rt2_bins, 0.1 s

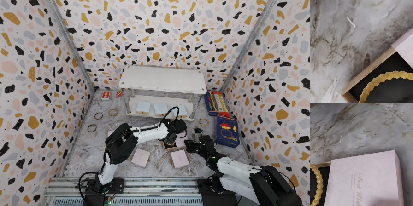R 245 -166 50, 67 46 -58, 19 -87 -46, 2. L 269 -39 65, 35 -2 -93, -52 -84 -18, 7. Camera -117 52 870, 64 -2 -77, -1 -100 2

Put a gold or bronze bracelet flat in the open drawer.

0 128 128 128 128 128 128 247 126 128 127 130 129 127 255
